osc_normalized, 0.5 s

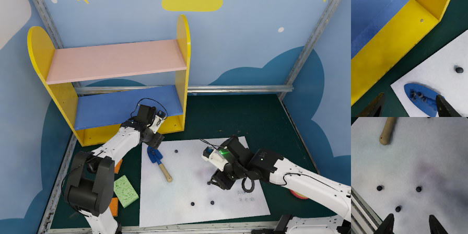R 196 -80 130, 22 35 -91, 76 -65 -7, 44. L 403 169 101, 47 -18 -86, -56 -82 -13, 72. Camera -123 97 875, 64 -3 -77, -3 -100 2

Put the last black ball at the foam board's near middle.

[0.294, -0.663, 0.014, 0.043, 0.087, -0.553, -0.60, -0.021, -0.434, -0.046, 0.289, 0.498, -0.423, -0.49]
